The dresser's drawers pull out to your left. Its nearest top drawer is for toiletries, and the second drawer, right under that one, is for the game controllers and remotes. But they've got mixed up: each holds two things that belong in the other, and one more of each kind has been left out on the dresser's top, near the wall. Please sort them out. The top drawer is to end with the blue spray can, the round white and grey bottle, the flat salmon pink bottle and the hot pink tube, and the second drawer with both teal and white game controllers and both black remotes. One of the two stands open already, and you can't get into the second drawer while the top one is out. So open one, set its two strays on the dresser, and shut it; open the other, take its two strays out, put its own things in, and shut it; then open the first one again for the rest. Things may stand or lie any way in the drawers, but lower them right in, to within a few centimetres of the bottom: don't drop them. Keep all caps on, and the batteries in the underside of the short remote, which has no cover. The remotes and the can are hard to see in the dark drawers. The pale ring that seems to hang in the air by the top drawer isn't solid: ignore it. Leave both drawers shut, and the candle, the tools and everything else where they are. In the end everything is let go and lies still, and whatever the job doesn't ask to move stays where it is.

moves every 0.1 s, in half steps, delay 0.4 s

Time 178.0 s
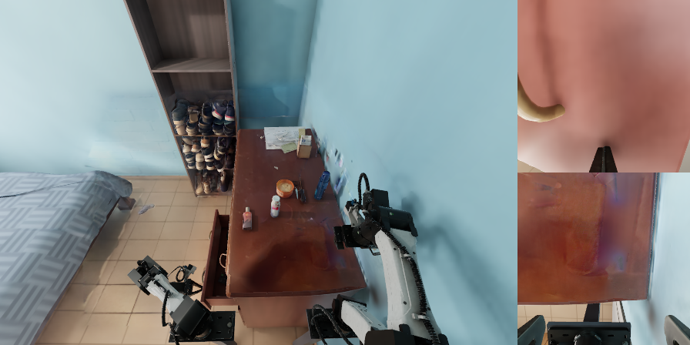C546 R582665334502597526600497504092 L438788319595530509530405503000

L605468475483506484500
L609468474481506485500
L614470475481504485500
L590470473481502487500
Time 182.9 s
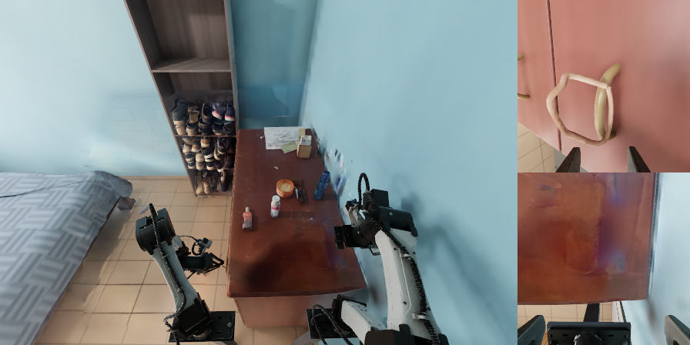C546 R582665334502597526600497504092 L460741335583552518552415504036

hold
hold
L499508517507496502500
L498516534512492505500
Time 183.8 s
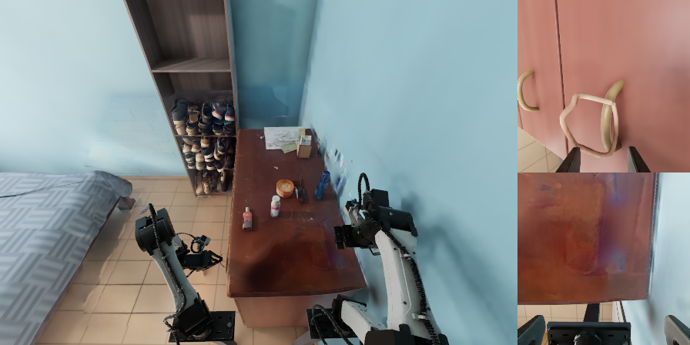C546 R582665334502597526600497504092 L457742340580554525555417501036

L528528490493500496500
L528526483492502494500
L532526476490504495500
L535524471489506493500
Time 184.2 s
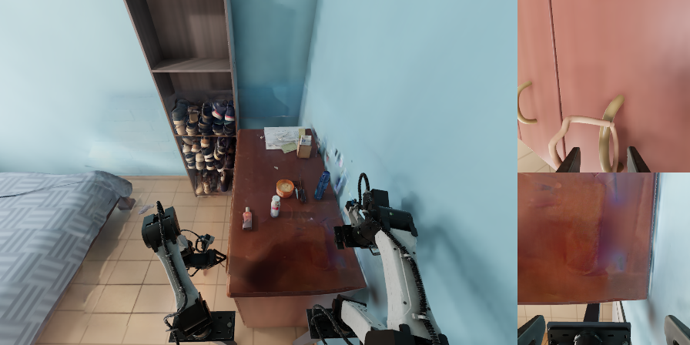C546 R582665334502597526600497504092 L463744342580554526556417500036

L535524471490506495500
L535524471490506495500
L531522472490506495500
L526520476490506495500
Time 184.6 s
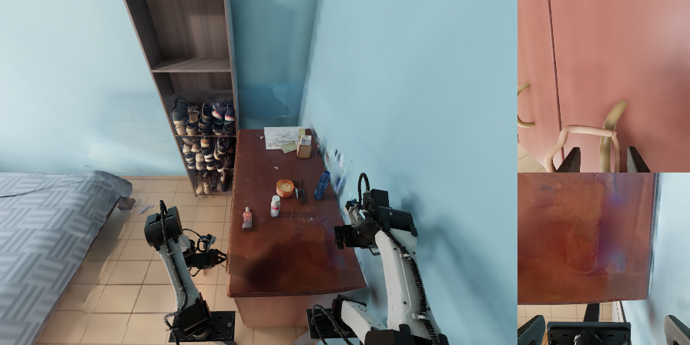C546 R582665334502597526600497504092 L464745342580554525556417501036

L520518477493504496500
L519518480493504496500
L519518480493504496500
L519518480493504496500
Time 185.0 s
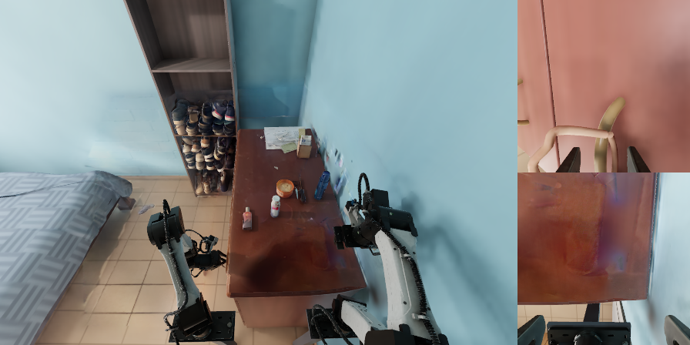C546 R582665334502597526600497504092 L466746340581554523555417501036

L516514483495502497500
L508506491
L503502497
hold
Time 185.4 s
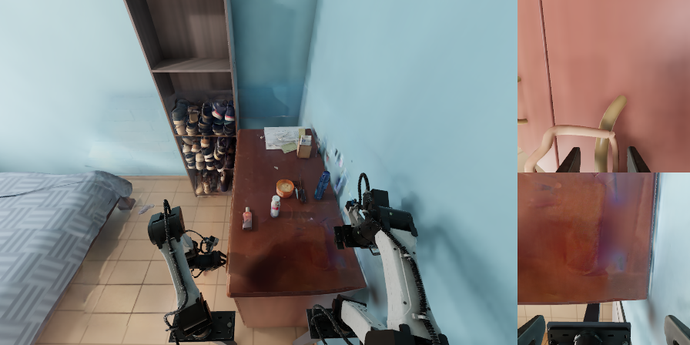C546 R582665334502597526600497504092 L468748339582553521554416502036

L502502499500500500464
L501500498498500499464
L501500498498500499487
L501500498500502500490
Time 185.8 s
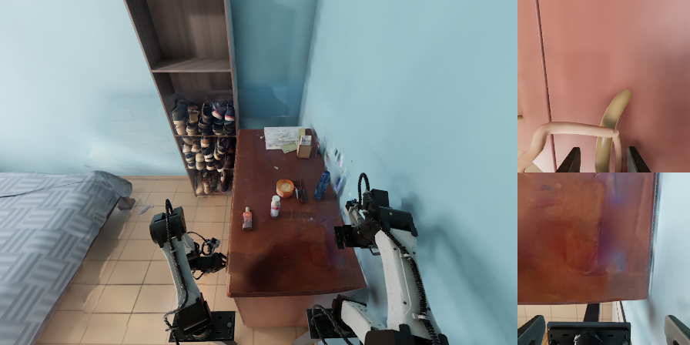C546 R582665334502597526600497504092 L469748338582553521554416502025

L501500498500502500490
L499500498502502501490
L484504501500500506490
L465506502500496513490
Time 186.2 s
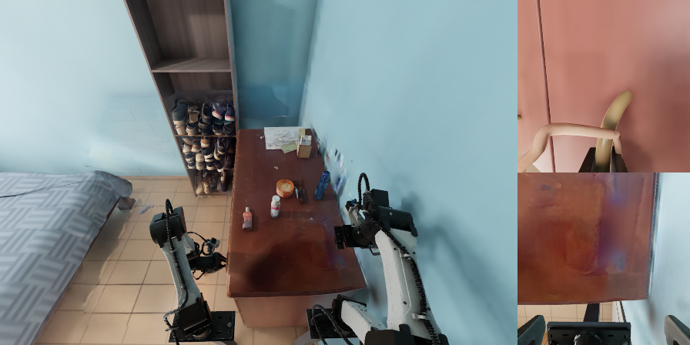C546 R582665334502597526600497504092 L469748338582553521553416504012

L449510505499492517490
L437512506498490521490
L424514506497490526490
L412514507496488528490
L402512508498488528490
L396512508498490528490
L390510508500492527490
L388508508502492527490
L392508507500496523490
L395508506500500521490
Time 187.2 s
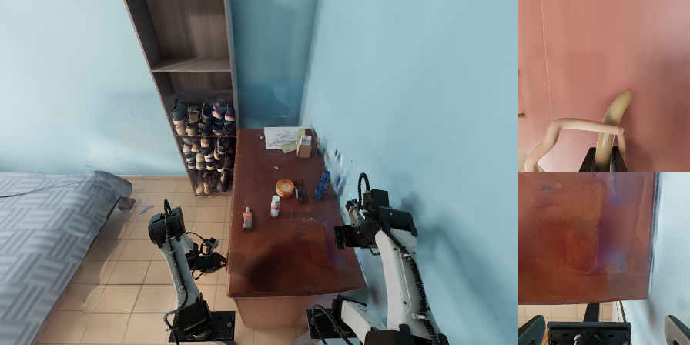C546 R582665334502597526600497504092 L466748338582554521554416505012

L385504505499502519490
L375502501501504516490
L366502500501504516490
L362500497501504516490
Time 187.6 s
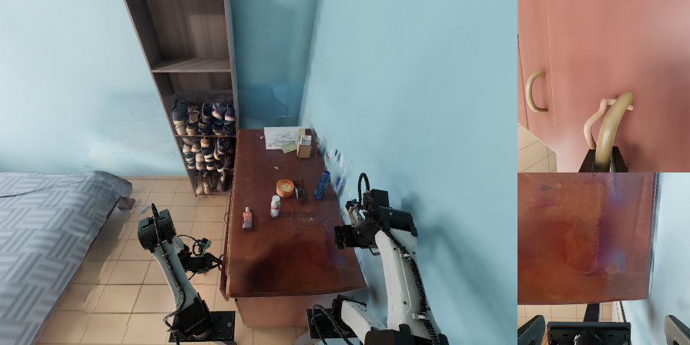C546 R582665334502597526600497504092 L456748338579556524557418505012

L367498495501504516490
L369498493501504518490
L368496491501504518490
L371494488502506520490
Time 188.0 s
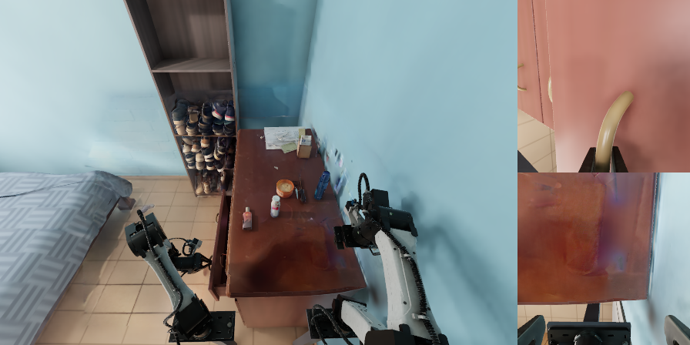C546 R582665334502597526600497504092 L441748337580555523556417505012

L366492485502506520490
L363490482500506521490
L365488479500506523490
L364486476500506523490
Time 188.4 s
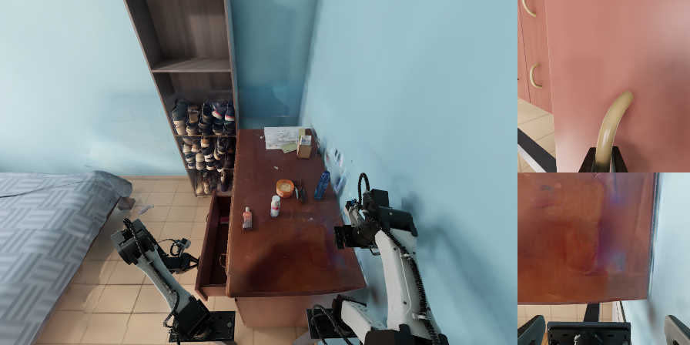C546 R582665334502597526600497504092 L428748337580555523556417505012

L360484470499506523490
L376484470500506521490
L378480467500506523490
L379478463498506521490
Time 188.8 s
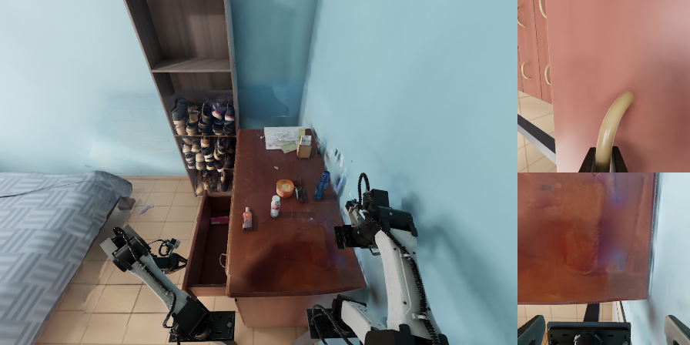C546 R582665334502597526600497504092 L417748337580556523556417505012

L382478460497506520490
L384474459497504520490
L398474457497504520490
L408474456499504519490
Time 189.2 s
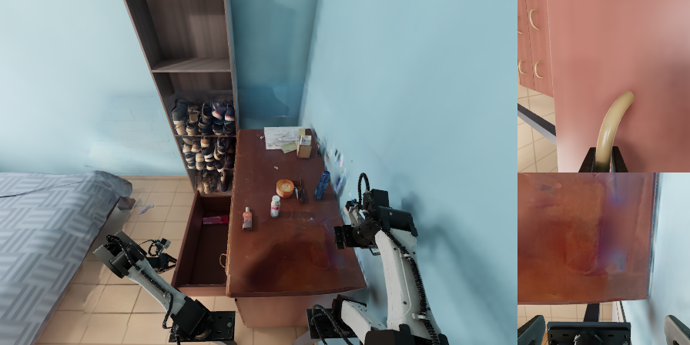C546 R582665334502597526600497504092 L404748336579557523558418505012

L435478463500506515490
L454480470499506511490
L467482472500506508490
L474484474500506506490
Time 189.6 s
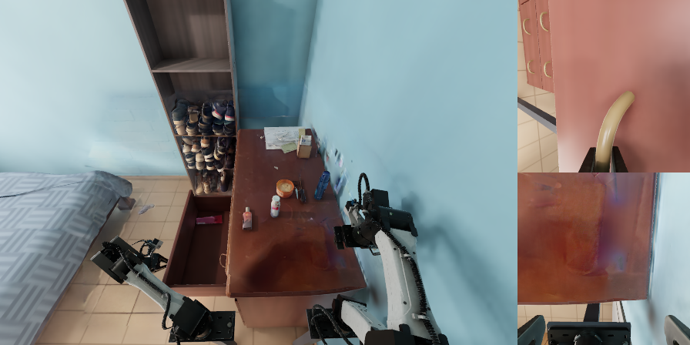C546 R582665334502597526600497504092 L397749336578558523559419505012

L479486477499508504490
L484488480499508504490
L488490481501508502490
L493492483500508500490
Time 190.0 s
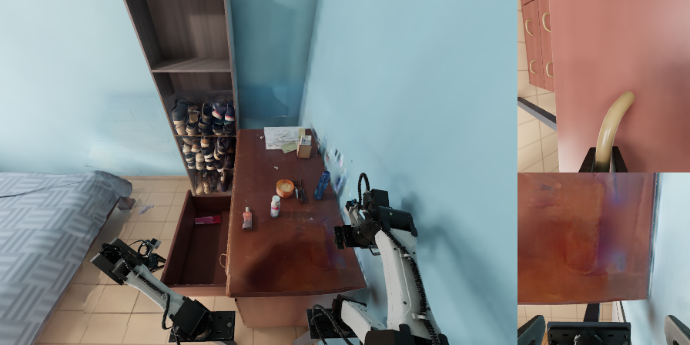C546 R582665334502597526600497504092 L396749336578558523559419505012

L495492485500508500490
L495492485500508500526
L495492485500508500526
L495492485498506501519
L497492484496504499500
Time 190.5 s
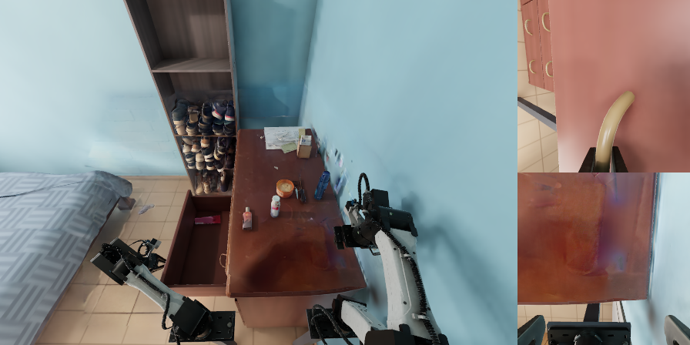C546 R582665334502597526600497504092 L396749336578558523558419505012

L497492484495502497500
L497492482493502498500
L497494484493502498500
L498492486493502498500
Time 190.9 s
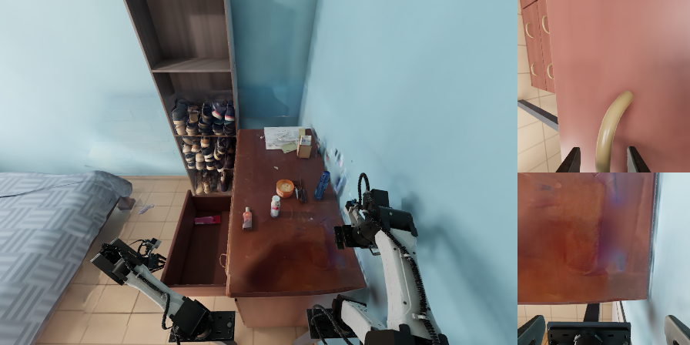C546 R582665334502597526600497504092 L396749336578558523559420501036

L500494487495500497500
L502496491
L503496495
hold
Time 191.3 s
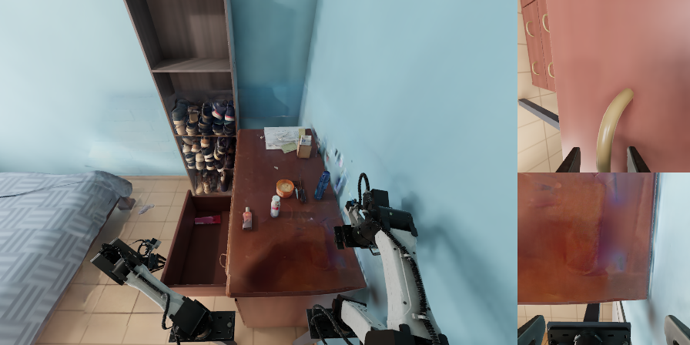C546 R582665334502597526600497504092 L395748335578559521560420501036

hold
hold
L502486491498504494500
L501472483495506491500
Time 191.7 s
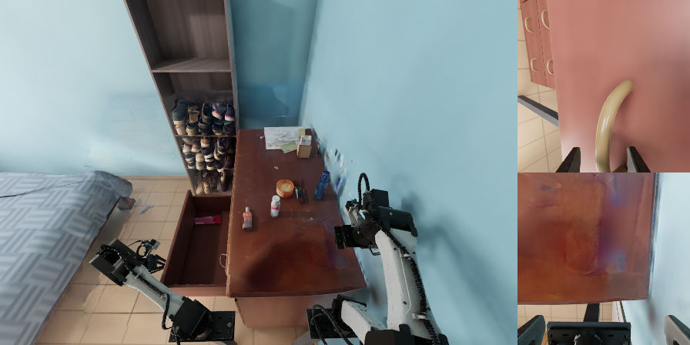C546 R582665334502597526600497504092 L395748334579558520559419503036

L472460481498506501500
L447454482503504510500
L463424488503502516500
L493392492501502518500
L530360497499504519540
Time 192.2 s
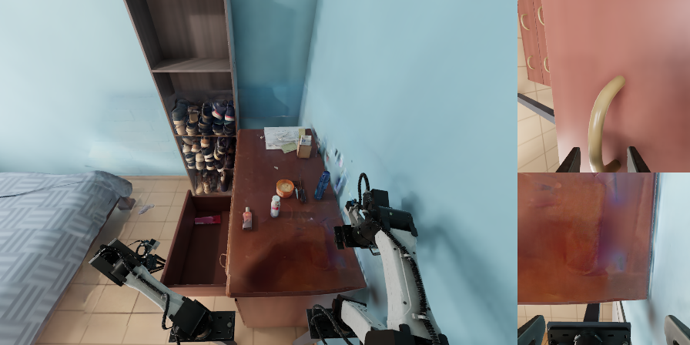C546 R582665334502597526600497504092 L394745333579559519559420502036

L525342514505502530540
L530354531509502537524
L545374539509502537505
L564396546508502533500
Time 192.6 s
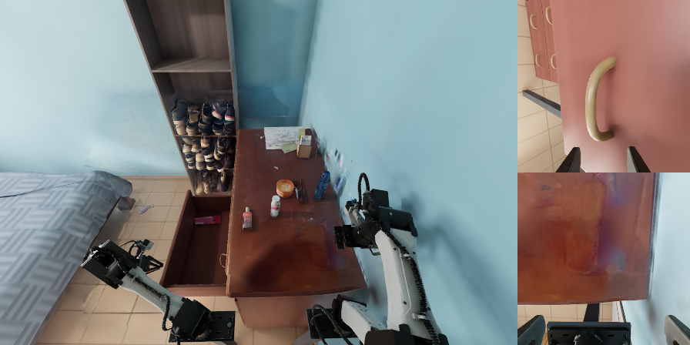C546 R582665334502597526600497504092 L393735329577561518561421503056

L570406552510500533500
L576412559513500536500
L580414566517498537500
L572428566517496535500
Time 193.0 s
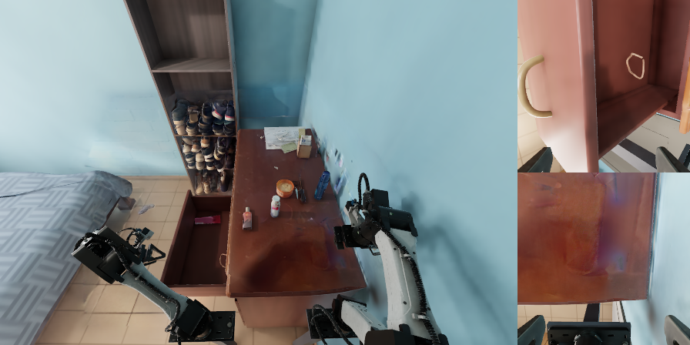C546 R582665334502597526600497504092 L403711331570570517571429500080

L561442565518496532500
L554452563517494528500
L532468551515492523500
L534466551518494524500
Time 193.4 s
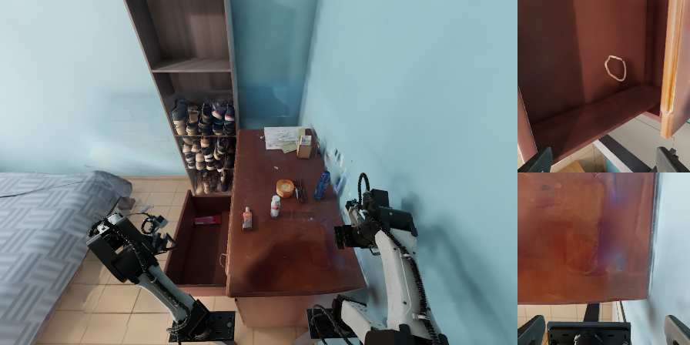C546 R582665334502597526600497504092 L420697336559579514580441494080

L539464553518496526500
L554458557519500530500
L539464553520500525500
L536464552520496525500
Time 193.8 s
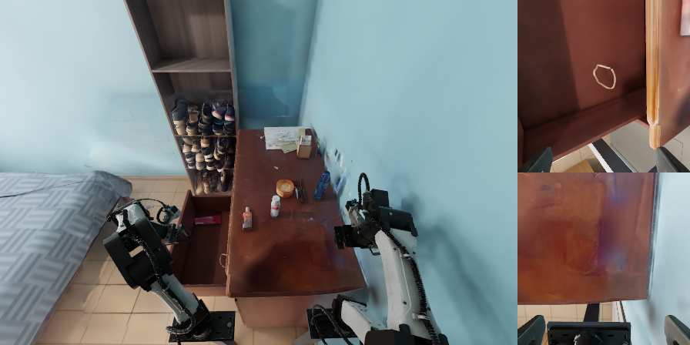C546 R582665334502597526600497504092 L428692340554583514584446494080

L539466555520496525500
L553460559522498527500
L542462557523498522500
L539460555525496522500
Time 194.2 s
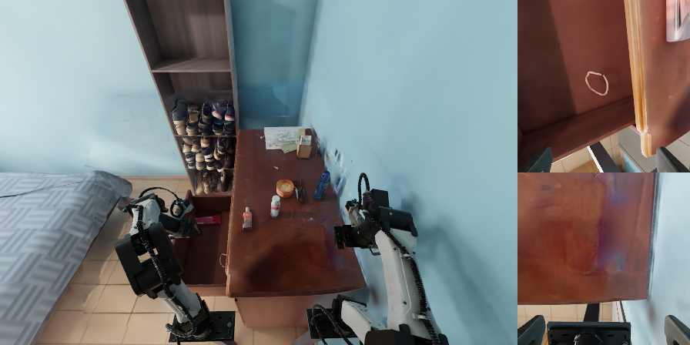C546 R582665334502597526600497504092 L439688344547587513588454489080

L542460558525496522500
L557454565528498523500
L545456562528498519500
L541448567530496518500
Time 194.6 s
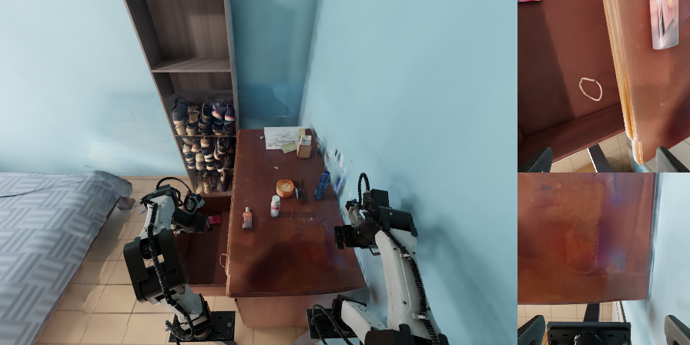C546 R582665334502597526600497504092 L447684347541590513591460486080

L544442572532496518500
L560432582537498518500
L549438575536498515500
L548438571533496513500
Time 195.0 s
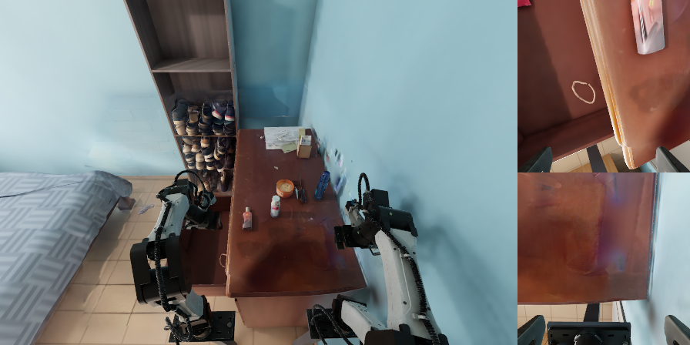C546 R582665334502597526600497504092 L457683349536593510593466483080

L554440572531496514500
L572436575531500514500
L559450566528498509500
L557462560521496508500
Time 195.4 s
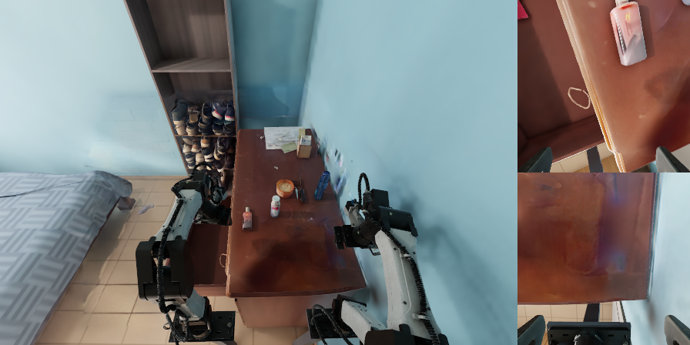C546 R582665334502597526600497504092 L466679353529595511594474478080

L561466559519496509500
L580460566520500511500
L566462555521500506500
L563470557520498505500
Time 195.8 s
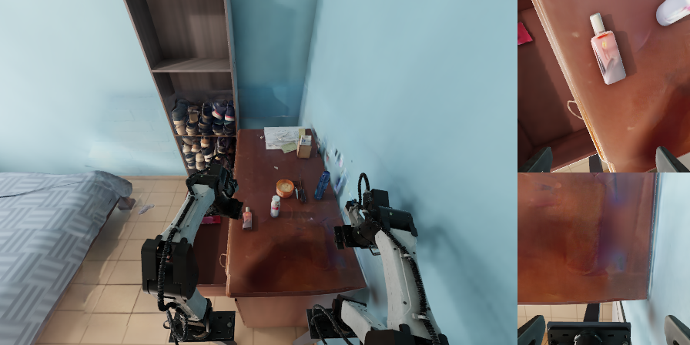C546 R582665334502597526600497504092 L475673358524596516594480473080

L566476560520496505500
L582478572523498506500
L573478562524498503500
L571482563523498501500
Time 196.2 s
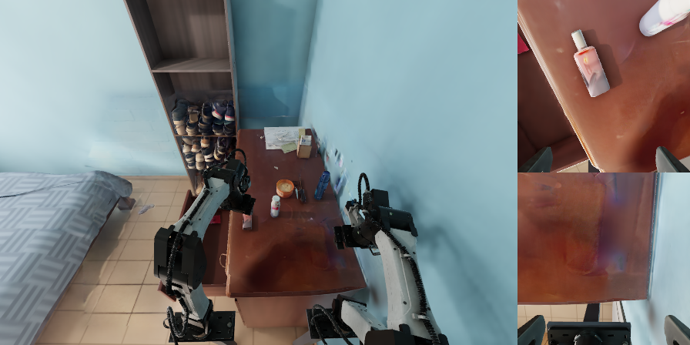C546 R582665334502597526600497504092 L486671361520597515594486469080

L572484566523496501500
L585486577525498501500
L575488563523500500500
L572488560524500497500
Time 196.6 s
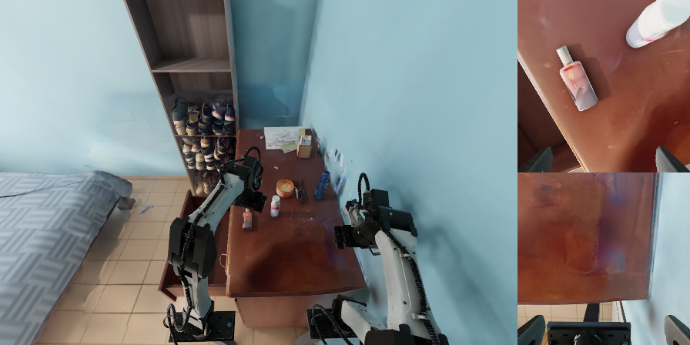C546 R582665334502597526600497504092 L495672365515598515593490466080

L566484560524498495500
L571484565526500495500
L571486558523500493500
L563488550521500494500
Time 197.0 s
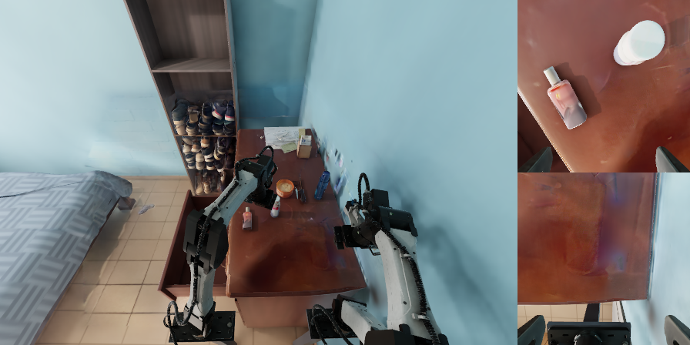C546 R582665334502597526600497504092 L505674371512598516593494463080

L547482545521498494500
L540484543521498492500
L537486541521498492500
L540488543521498492500
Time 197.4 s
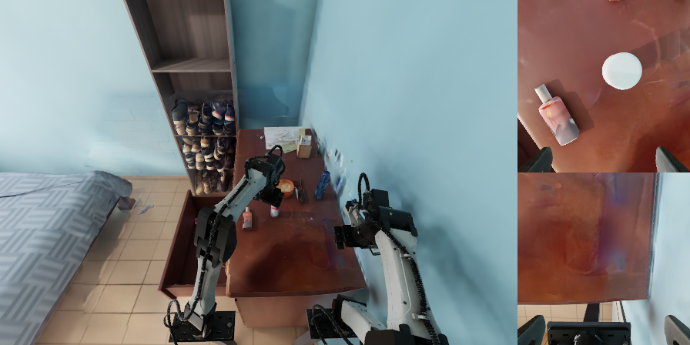C546 R582665334502597526600497504092 L512676375512598518592496461080

L544490543522498491500
L544490543522500491500
L544488543522500489500
L543488546524498489500
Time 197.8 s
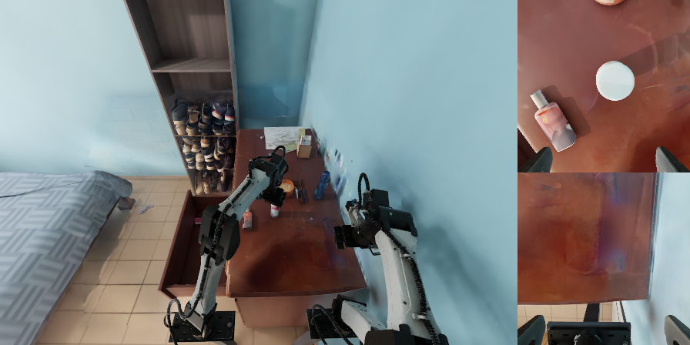C546 R582665334502597526600497504092 L513677376511598518592497460080

L541484548524498489500
L541480546526498488500
L541478546526498488500
L539476547526498488500
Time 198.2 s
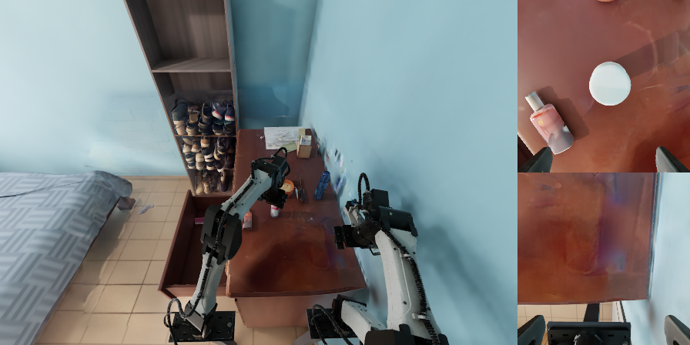C546 R582665334502597526600497504092 L515679376510598516591497459080

L538476545526498488500
L538478545526498488500
L536478544524498489500
L528480540520498490500
L518484534516498491500
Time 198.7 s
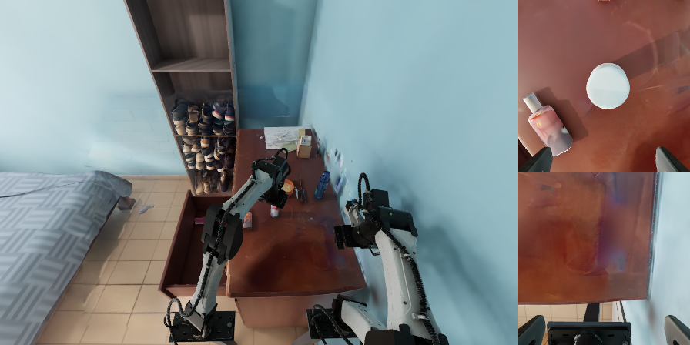C546 R582665334502597526600497504092 L515680376510598517591497459080

L511490524510498493500
L506496513505500496500
L502498506
hold
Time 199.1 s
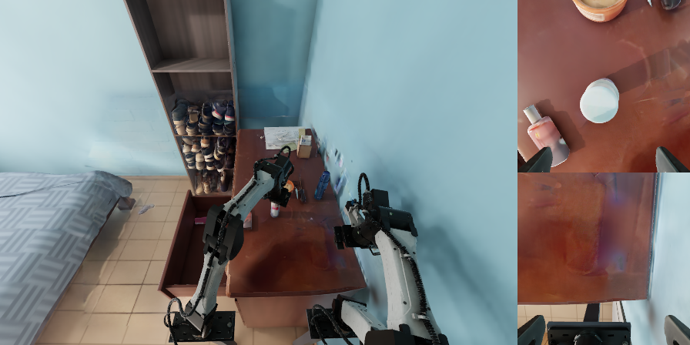C546 R582665334502597526600497504092 L519678380513596525591498459080

hold
hold
L506502513505498496500
L514502527510498493500
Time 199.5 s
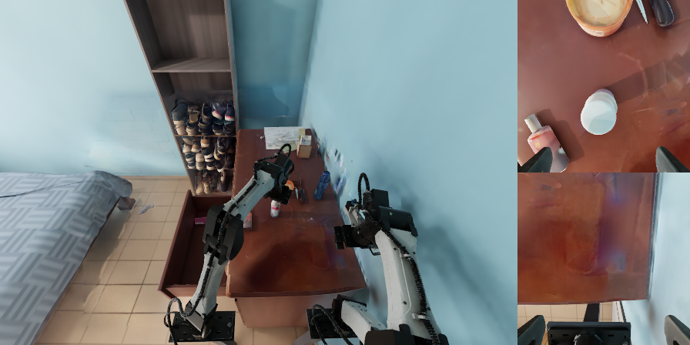C546 R582665334502597526600497504092 L520677382515595527591497459080

L518522539514494490500
L516548541514490490500
L505580526505490496500
L499594511499492502500
L495582506497494503500
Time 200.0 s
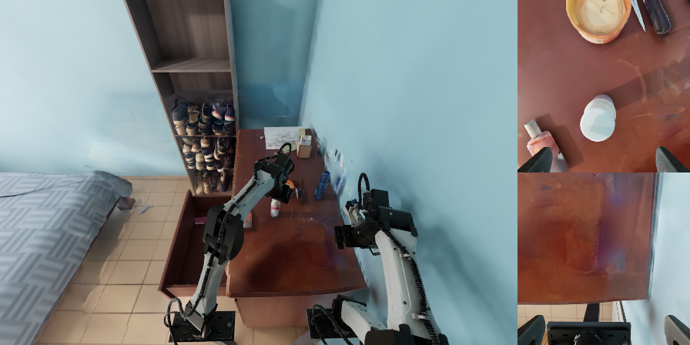C546 R582665334502597526600497504092 L522676385518593532591496460080

L493580498495496504500
L489578493491498505500
L491560490493498504500
L490550488493498504500
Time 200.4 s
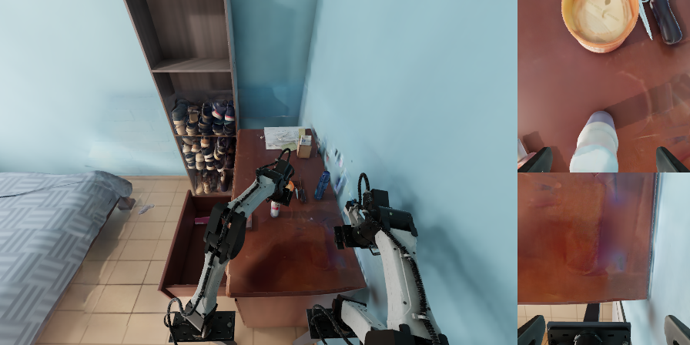C546 R582665334502597526600497504092 L523689387517593533593496463080

L489542484491498505500
L488532487493498504493
L488528487493500504493
L488524487495500504486
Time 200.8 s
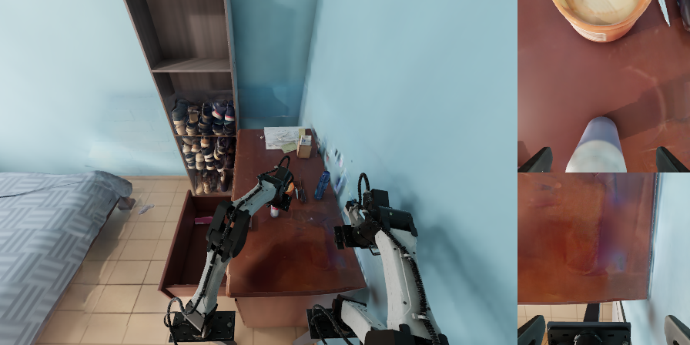C546 R582665334502597526600497504092 L522697387515594530593497463080

L490520488495500504486
L490520488495500504486
L490518488495500504486
L491516490495500504486
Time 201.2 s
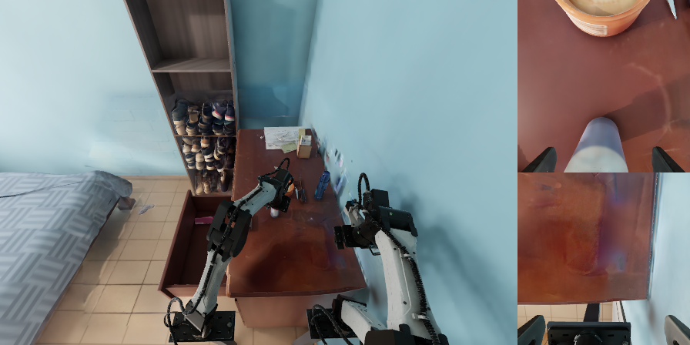C546 R582665334502597526600497504092 L522698386515594530593497463069

L493510492496500501486
L497504497498500501486
L500504494498500499486
L502504493498500499486
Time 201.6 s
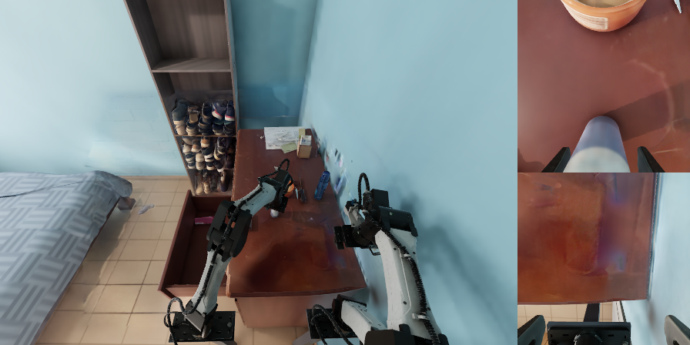C546 R582665334502597526600497504092 L521700385514595528593497463046

L502504493498500499493
L500504494498500499493
L499492496498500501493
L499478496
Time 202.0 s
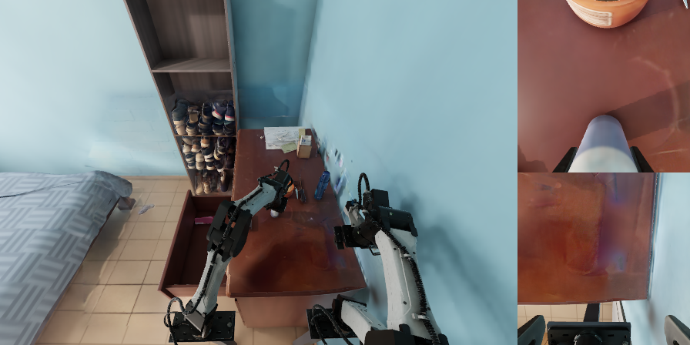C546 R582665334502597526600497504092 L521700385513595529593498464040

L499456496
L499434496
L502434499
L506440507
L507452510505500494490
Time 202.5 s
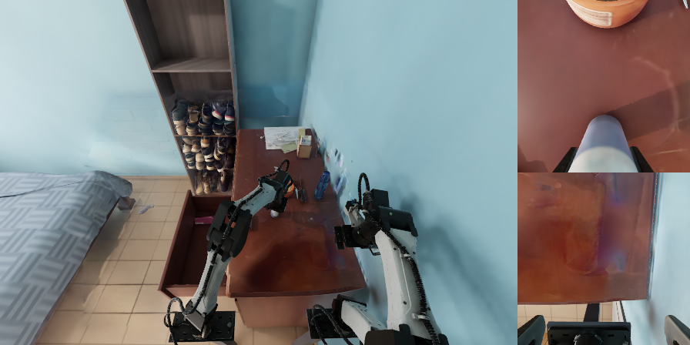C546 R582665334502597526600497504092 L521700385513595528593498464040

L507456510507500494490
L511454516508500493490
L513454517510500493490
L513458515508500493490
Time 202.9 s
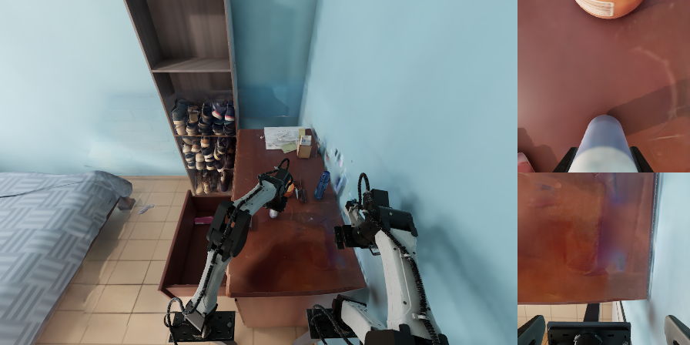C546 R582665334502597526600497504092 L519698383510596524593499464040

L507470510507500494490
L504480505
L502486499
L501486502
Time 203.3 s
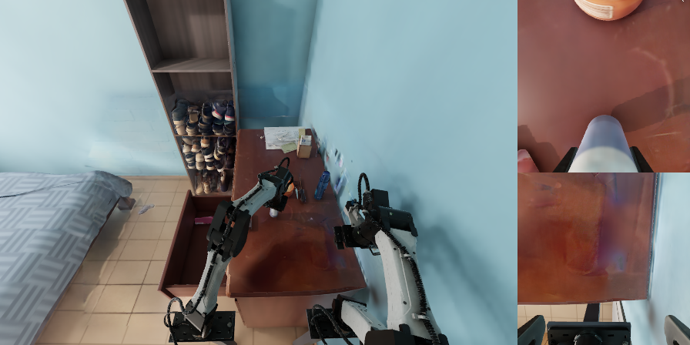C546 R582665334502597526600497504093 L520695384512596526593498464040

L501488502
L501488502
L501488502
L501488502
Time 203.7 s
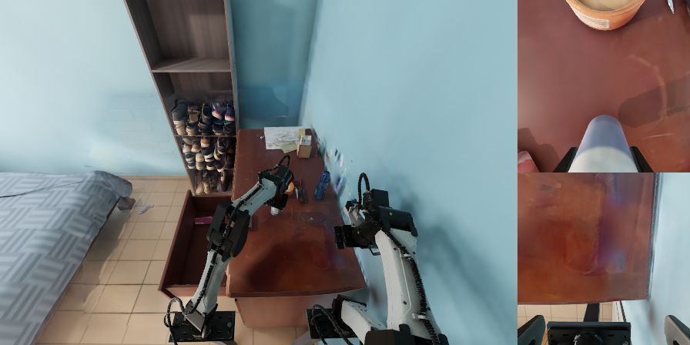C546 R582665334502597526600497504093 L521694384513596526593498464039

L501488502
L501488502
L501488502
L501488502
L501492502
L501496502
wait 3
L492492494497504503490
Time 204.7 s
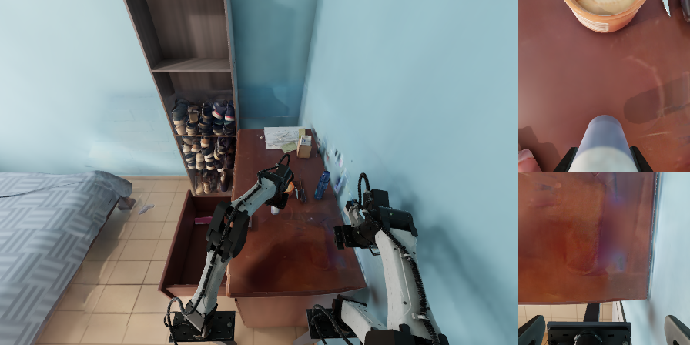C546 R582665334502597526600497504093 L521692385513595527593497464039

L482484489495508504490
L447462491497506503490
L413442494498506501490
L391444499
L386464496499502502490
L399494490495504506490
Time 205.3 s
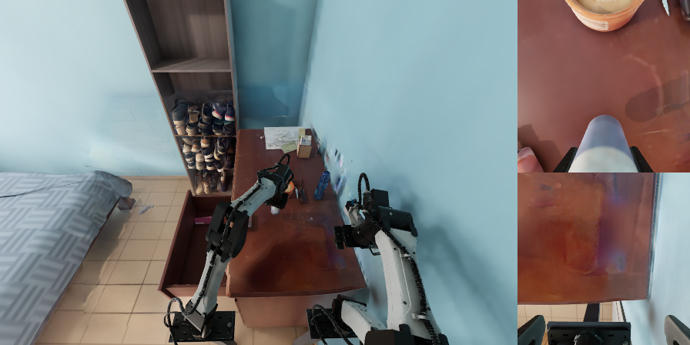C546 R582665334502597526600497504093 L520691384514596526593497463039

L441522482490508507490
L447530489491510505490
L439524497497508503490
L421518502500506500490
